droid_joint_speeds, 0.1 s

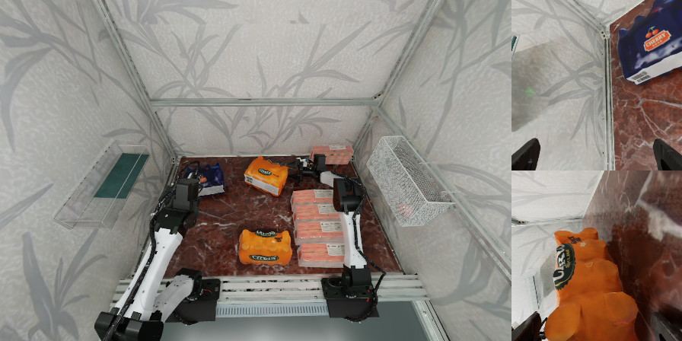R joints 2 151 109 5 -68 57, 576 -128 56, 27 94 -22, -10 -20 -98, 91. L joints -11 55 56 -42 -38 25, 284 356 275, 70 49 -52, 1 -73 -69, 92. Camera -116 57 901, 64 0 -77, -1 -100 -1

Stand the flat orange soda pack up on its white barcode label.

[0.04, -0.03, -0.10, 0.10, 0.03, 0.05, 0.00, 0.00, 0.00, 0.00, 0.00, 0.00, 0.00, 0.00]
